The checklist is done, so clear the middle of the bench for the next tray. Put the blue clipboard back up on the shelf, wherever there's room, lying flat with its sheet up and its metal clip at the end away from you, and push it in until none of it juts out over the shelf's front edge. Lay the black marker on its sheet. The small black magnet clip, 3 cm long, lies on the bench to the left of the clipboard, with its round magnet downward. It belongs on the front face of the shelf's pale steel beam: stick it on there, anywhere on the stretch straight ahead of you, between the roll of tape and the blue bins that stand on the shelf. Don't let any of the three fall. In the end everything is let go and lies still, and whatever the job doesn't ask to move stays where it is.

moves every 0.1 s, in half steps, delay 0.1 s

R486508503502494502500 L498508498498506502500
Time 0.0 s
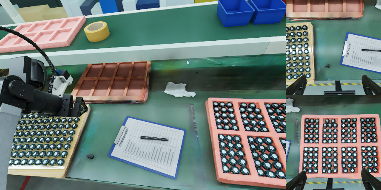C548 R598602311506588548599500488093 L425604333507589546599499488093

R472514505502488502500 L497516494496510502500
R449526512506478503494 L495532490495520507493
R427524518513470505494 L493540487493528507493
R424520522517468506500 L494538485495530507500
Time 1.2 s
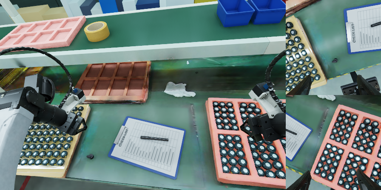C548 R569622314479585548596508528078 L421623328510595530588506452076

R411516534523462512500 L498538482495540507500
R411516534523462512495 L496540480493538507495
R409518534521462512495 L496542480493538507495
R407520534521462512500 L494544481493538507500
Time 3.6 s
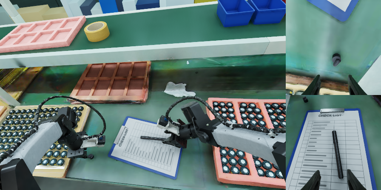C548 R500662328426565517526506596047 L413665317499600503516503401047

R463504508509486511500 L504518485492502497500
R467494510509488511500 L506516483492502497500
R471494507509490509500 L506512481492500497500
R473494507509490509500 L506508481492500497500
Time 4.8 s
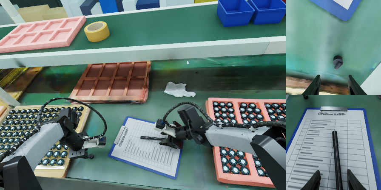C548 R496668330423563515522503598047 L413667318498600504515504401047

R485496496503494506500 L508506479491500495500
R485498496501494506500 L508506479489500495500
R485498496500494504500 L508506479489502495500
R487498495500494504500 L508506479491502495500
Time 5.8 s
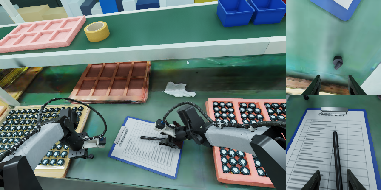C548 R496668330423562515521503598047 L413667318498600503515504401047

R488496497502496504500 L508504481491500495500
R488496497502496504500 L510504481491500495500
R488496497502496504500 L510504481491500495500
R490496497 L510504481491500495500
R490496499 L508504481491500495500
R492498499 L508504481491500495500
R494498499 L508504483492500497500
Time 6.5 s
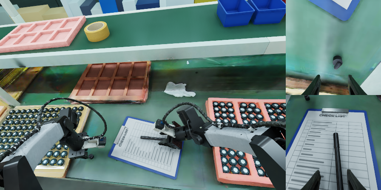C548 R495668330423562515520502598047 L413667317498600503515503401047

R494498499 L508504485492500497500
R494498499 L508504485494500497500
R494498499 L506504485494500497500
R494500499 L506504485494500497500
R494500499 L507502487494500497500
R494500499 L507502487494500497500
R494498499 L507502487494500497500
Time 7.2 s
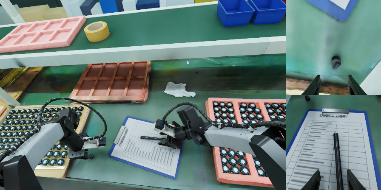C548 R495668330422561515520502598047 L413668317498600502515502401047

R494498499 L507502487494500497500
R496498498 L507502487494500497500
L505502489
L505502493
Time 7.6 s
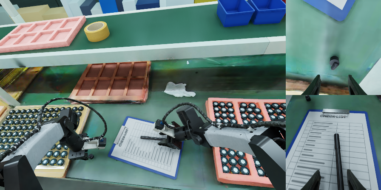C548 R494668330422561514520502598047 L413668316499600500515501401047

L504500498
hold
hold
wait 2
R498502502 L504504502
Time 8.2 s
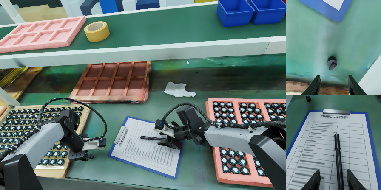C548 R494667330422561514519502598047 L413668315499600499515499401047

R498504504 L504508502
R497506506 L506512501
R497504510500498500500 L506516501
R495502513 L506520503
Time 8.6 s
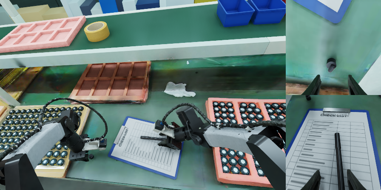C548 R494669329422561513519503598047 L414669314500600498514498401047

R495498513 L505518506
R499500510500498500494 L503518508
R499502512500498500494 L501518510506498501500
R499504512 L499520510
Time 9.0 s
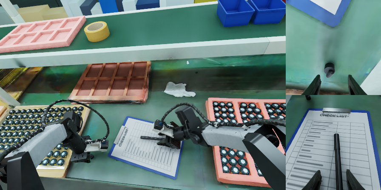C548 R493670331421560513518502598043 L415671314500600497514497401047

R503504510 L499516508
R505506510 L499516510
R505506510 L499518510
R503508512 L499520508
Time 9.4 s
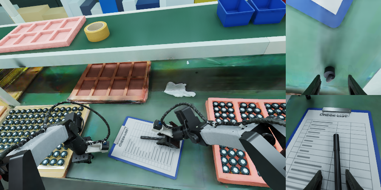C548 R492671331421561512517502599041 L415674314500600498514498401047

R503504510 L499516508
R503506512 L499512508
R503506512 L499510510
R503510512 L499510508
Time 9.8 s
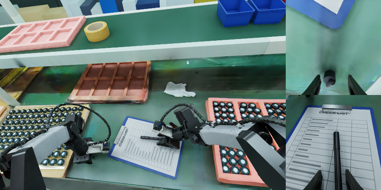C548 R492673331422561511516503599041 L415676314500600498514498401047

R503512510 L499508506
R505514510 L501504506
R505516510 L501502506
R509522507 L501502506
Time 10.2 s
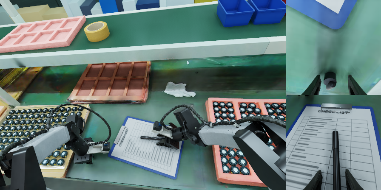C548 R492674332421560512516502599041 L415676314500600498514498401047

R510526503 L499502506
R512532501 L499502506
R514538498495504494500 L499502506
R516538498495504494500 L499502506
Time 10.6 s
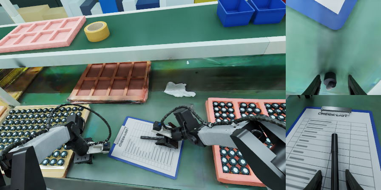C548 R491674333419557512515500599041 L415676314500600498514498401047

R500500500500500500500 L500500500500500500500
R500500500500500500500 L500500500
hold
hold
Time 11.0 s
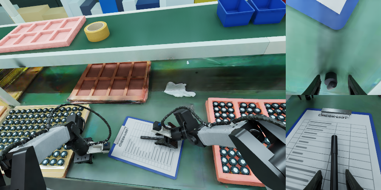C548 R490674333418556512514499599041 L415676315500600499514499401047

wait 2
R502502500500500498466 L500500500500500500460
R502502500500500498466 L500498500500500500460
R502502500500500498484 L500500500500500500474
L500500500500500500482
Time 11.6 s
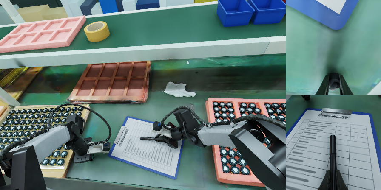C548 R490674333418556512514499599011 L415677315500600499514499401020

L500500500500500500482
L500498500500500500482
R502502500498502498504
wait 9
R502492500 L500484504
R502482500 L501468506504498498490
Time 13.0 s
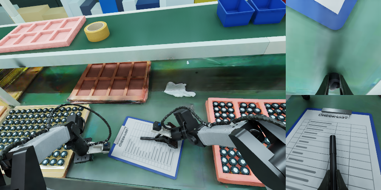C548 R490674333418556512514499599012 L415676314500600498514498401020

R504456502500504500500 L508436517509492493490
R504432504500508500500 L515412525517488488490
R514424521502516502500 L528408535522482480490
R520422540507522505500 L540416536523478473490
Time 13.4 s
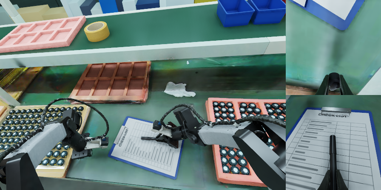C548 R491672332420559512516502599012 L416667318503600504517503401020

R519436542507520505500 L535446524516480476490
R530454557507528505500 L539450528517478474490
R544462576509538505500 L542444538523476473490
R540462572511536507500 L536448538524480477490
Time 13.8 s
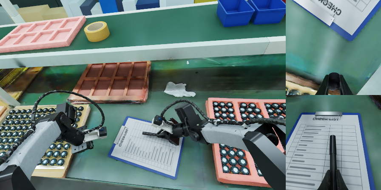C548 R494668336423561519526503596012 L421659322514598513527509404020

R543458582513540509500 L539438548527478475490
R545458586515542508500 L540436554529476473490
R540460574515536508500 L534442551528480477490
R547462581515538508500 L538436556532478476490
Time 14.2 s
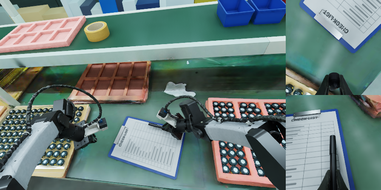C548 R501668345429562533544503590012 L427652327523595524538514409020

R549464585515542508500 L541430562535476474490
R540464576515536508500 L534436557532478476490
R543470580515538506500 L535428565535476474490
R545474586515540506500 L538420568537474474490
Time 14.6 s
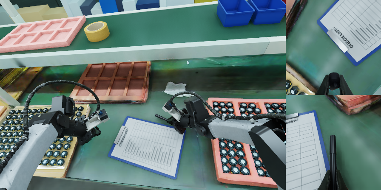C548 R508667353437562546560502580012 L433645332529589535549518415020

R536476577515534506500 L533430561534478478490
R531496565513528507500 L533420567538476476490
R524514554513524507500 L534414571541474471490
R515510545513518507500 L529424563538478476490
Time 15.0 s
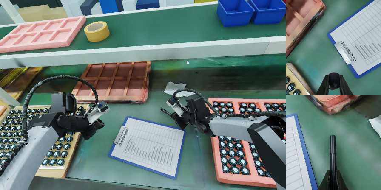C548 R513669360445562555571500570012 L438639338533581548560520423020

R510516539515512506500 L531416565541476473490
R508514533515508508500 L533414567541474471490
R505512530515506508500 L538408570545470467490
R506514521513506507500 L536404573549468467490
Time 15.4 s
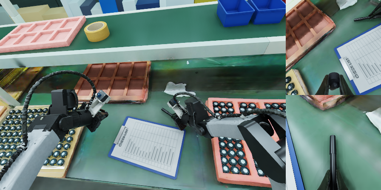C548 R513674363447561559574500567012 L444630345538569561570522432020

R510512515509504505500 L530402573551464466490
R511512511506504503500 L528396575552462464490
R511510507504504504500 L526388576554460464490
R513510507 L524384574554460462490
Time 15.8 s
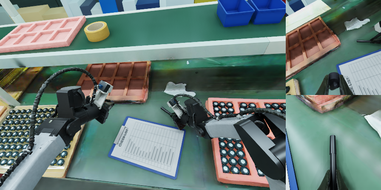C548 R513675365447559561575499566012 L452621352538553575581520444020

R513510505 L522380574556458462490
R513510505 L518386574554458460490
R513510505 L518390573552458460490
R513508505 L515386569554458458490
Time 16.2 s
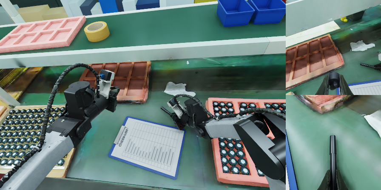C548 R513675365447558561575499566012 L460610361534533588590516459020

R513510505 L513378565556458458490
R511508505 L508372557556458458490
R511508505 L497376545550466464490
R511508505 L492386539545470469490
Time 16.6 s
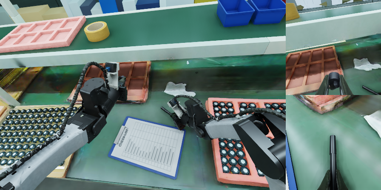C548 R513675365446557562575499566012 L466604370524516596596508474020

R511508505 L492400537537474474490
R511508505 L493418531532480478490
R511508505 L495442525522484484490
R511508505 L490456519517488486490
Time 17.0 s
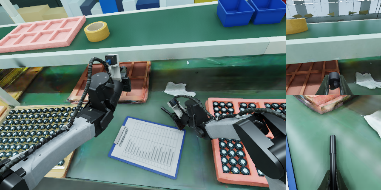C548 R513675365446557562575499566012 L468597375517505598598503483020

R510506503 L490460519515488488490
R508506501 L492464519513490491490
R504506498 L492466517513492491490
R502506498 L492468515511492491490
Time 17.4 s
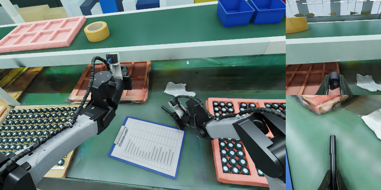C548 R514675366447556563576499565012 L468598377515506599599502484020

R502506498 L492472515511492493490
R502506498 L492472515511492493490
R502504498 L491470513511492493490
R502506498 L489466509511492493490
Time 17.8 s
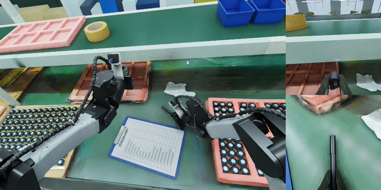C548 R514675366447556563576499565012 L469600379515507599599501485020

R502506496 L489460507513492493490
R502504498 L489460507513492493490
R502504498 L489460507513492493490
R502504498 L489460507513492493490
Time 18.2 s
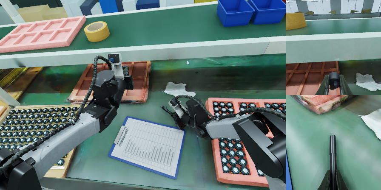C548 R514675366447556563576499565012 L469600379515508598599501485020

R502506498 L489460507515492492490
R502506496 L489462507515492492490
R502504498 L487462507515492492490
R502506498 L487462507515492492490
R502506498 L489462507515492492490
R502506498 L488462505515492492490
R502504498 L489462507515492492490
R502504498 L487462507515492492490
R502504498 L487462507515492492490
R502504498 L489462507515492492490
R502504498 L488462505515492492490
R502504498 L488462505515492492490
R502504496 L489462507515492492490
R502504498 L489462507515492492490
R502504498 L487462507515492492490
R502504498 L489462507515492492490
R502504498 L489462507515492492490
R502504498 L488462505515492492490
R502504498 L487462507515492492490
R502504498 L487456507517492492490
R502504498 L485452510519490492490
R502504498 L485446510521490490490
R502504498 L483442510523488489490
R502504498 L483442510521490490490
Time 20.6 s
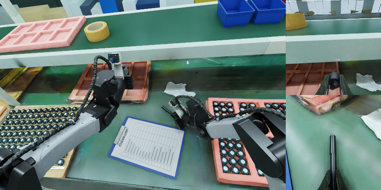C548 R514675366447556563576499565012 L469599379515508599599501485020

R502504498 L485444508521490490490
R502504498 L489452507517492492490
R502504498 L490462505515494492490
R502504498 L492468503512494495490
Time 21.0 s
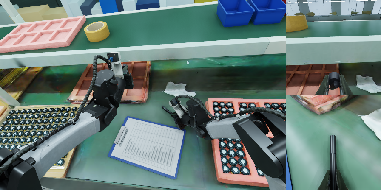C548 R514675366447556563576499565012 L469599379514506599599500486020

R500504498 L492470503512496495490
R500504498 L492470503512494495490
R500504498 L490468503512494495490
R500504498 L490468503512494495490
R500504498 L488468505512494495490
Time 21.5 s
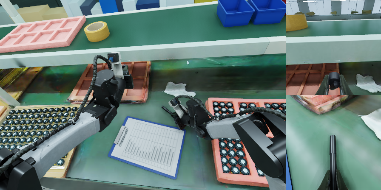C548 R514675366446556563576499565012 L469599379514507599599501486020

R500504498 L488466505513494495490
R500504498 L490464505513494495490
R500504498 L490464503513494495490
R500504498 L490464503513494495490
R500504498 L490464505513494495490
R500504498 L490464505513494495490
R500504498 L490464505513494493490
L490464505513494493490
L490464505513494493490
L490464505513494495490
L490464505513494495490
L492464503513494495490
L492464503513496495490
L492464505513494495490
L490464505513494495490
L492464503513496495490
L490464505513494495490
L492464503513496495490
L494464503513496495490
L492464503513496495490
L492464503513496495490
L492460505515494492490
L492454505517494492490
L490450505519494492490
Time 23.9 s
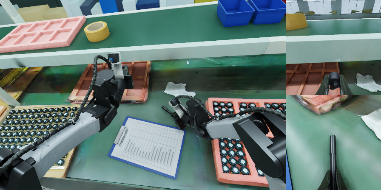C548 R514675366446556563576499565012 L469599379514508599599501486020

L489446507521492492490
L488448505519492492490
L490454505517492492490
L492464505513494495490
